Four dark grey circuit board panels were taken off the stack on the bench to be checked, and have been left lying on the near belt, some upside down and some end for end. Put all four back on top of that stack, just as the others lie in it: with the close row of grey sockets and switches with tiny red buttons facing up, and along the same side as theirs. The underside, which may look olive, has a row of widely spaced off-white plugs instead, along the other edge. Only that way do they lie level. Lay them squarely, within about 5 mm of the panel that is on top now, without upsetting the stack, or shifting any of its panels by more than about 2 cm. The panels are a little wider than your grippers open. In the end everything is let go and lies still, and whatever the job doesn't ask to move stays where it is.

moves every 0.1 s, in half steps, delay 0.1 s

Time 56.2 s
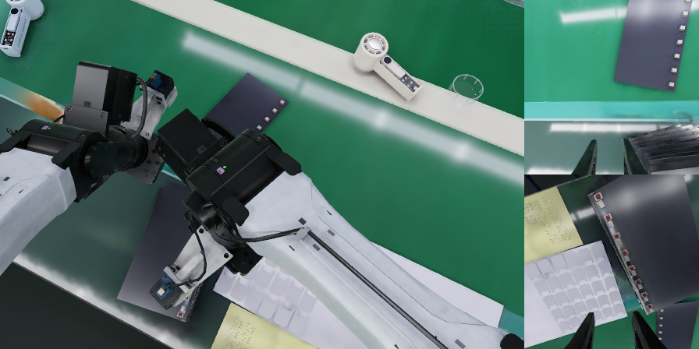C568 R485640283483599496431491572036 L455651328512588546588513454026

R509482505492536526500 L576510533506510485500
R506486501493530521500 L566506530506508487500
R509484507494534523500 L576510531506510487500
R509486507492536526500 L580512532506510487500
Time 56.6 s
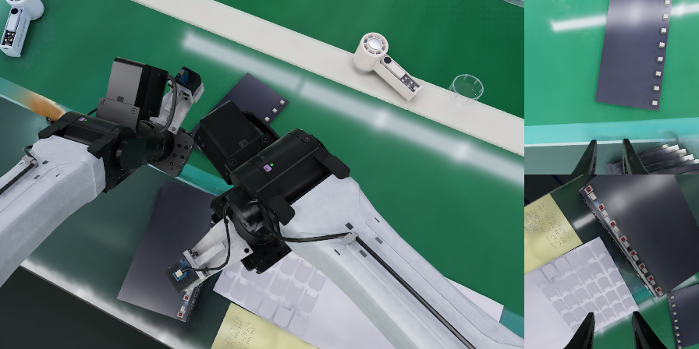C568 R489639284476597497443489581036 L463653332517587546586510450026

R505488505493530521500 L567508528504508487500
R507486509494532523500 L573514529504510487500
R507484509492534526500 L578516530504510485500
R505488503494528523500 L565512526504508487500
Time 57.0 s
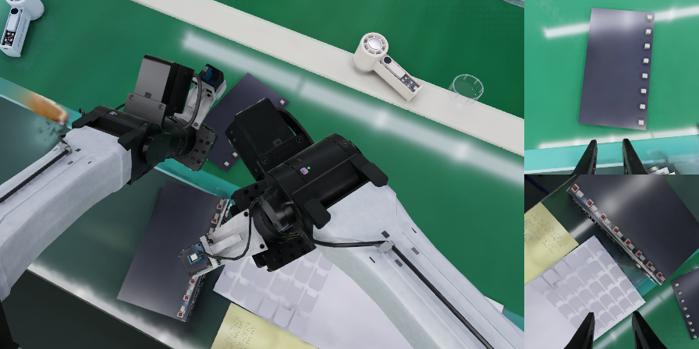C568 R493639285468595498458488590036 L472656336521586546584508447026

R510484511494532525500 L575520525504512487500
R508484511494536527500 L577524524504512485500
R503486508494530523500 L567518524504510487500
R506486509496530523500 L566524520504510487500
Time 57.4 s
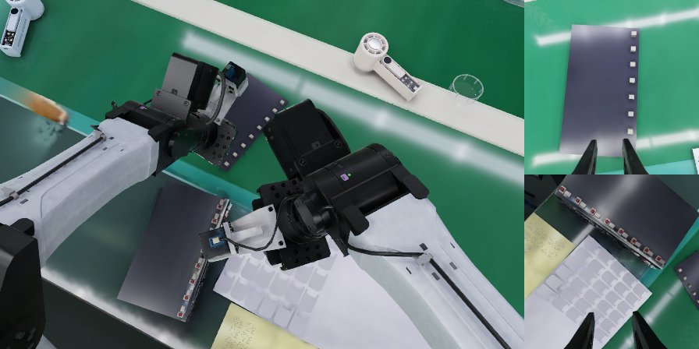C568 R498638286462592502476488596036 L482661340527585545582505442026

R502486510496526523500 L560522519504510487500
R506488509494526523500 L560524521504510487500
R500486510497520519500 L551518514504508489500
R500484510497524521500 L536508509502506489500
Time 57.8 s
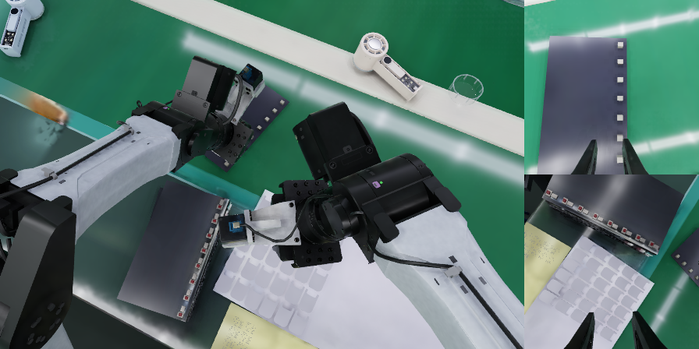C568 R501638287457590505489489599036 L487665343531584545580503440026

R504486510496526523500 L527498504503504491500
R508486511496528523500 L523496502503502491500
R500484510497520521500 L518498501501502494500
R493484509499518518500 L518500499501502494500
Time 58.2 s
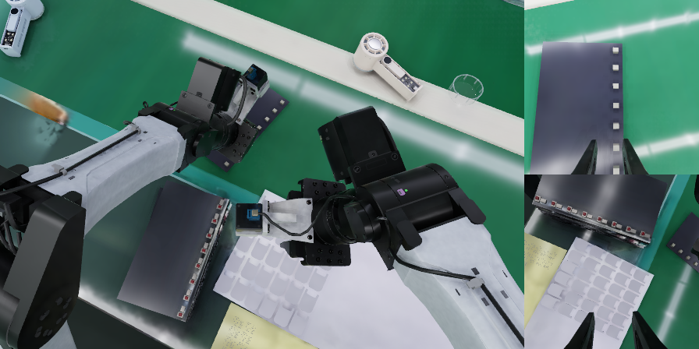C568 R505638288452588509502490600036 L488665343532583546579503439026

R496484511499518518500 L518500499501502494500
R502486510497520519500 L516500499
R504484512497520521500 L512504498
R500484510499518518500 L506504497
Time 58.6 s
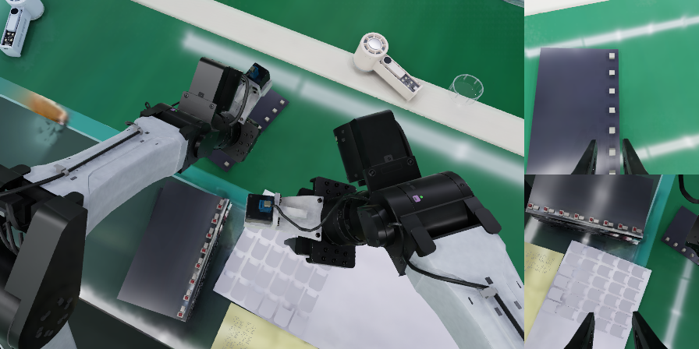C568 R507638288450586512512492599036 L491665343535582546579501439026

R493484509501512516500 L500504498
R487484506502506514500
R487486506502502512500 L498502498
R487488506502502510500 L497504496
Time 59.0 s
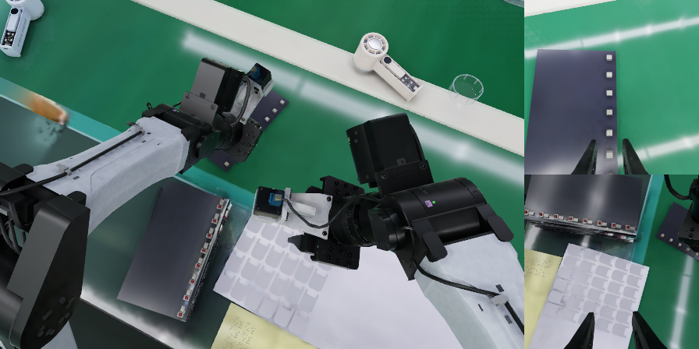C568 R507637289448584514516493598036 L491665343535582546579501439026

R489488506502502510500 L497502496
R491490506501502508500 L498502498
R492492503501500506500 L497504496
R496496503 L497504496
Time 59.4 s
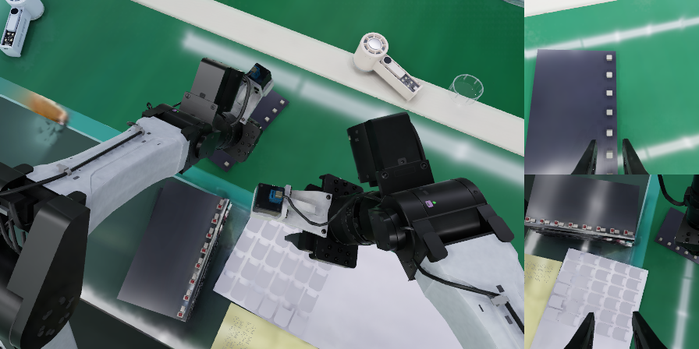C568 R506636289445582515517493598036 L491665343535582546579501439026

L497504496
hold
hold
hold
